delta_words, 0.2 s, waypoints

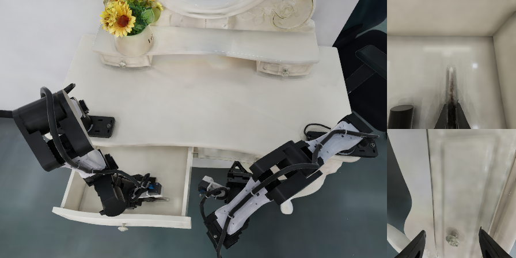R 124 829 291, 9 40 91, 2 -91 40, 64. L -151 876 221, 62 78 -4, -7 0 -100, 9. Camera 908, -1 88 48, 100 1 0

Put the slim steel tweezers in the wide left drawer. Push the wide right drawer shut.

R right 0 tipaway 0 open 1 L left 7 down 6 away 4 tipaway 1 cw 1 tipleft 1 close 9
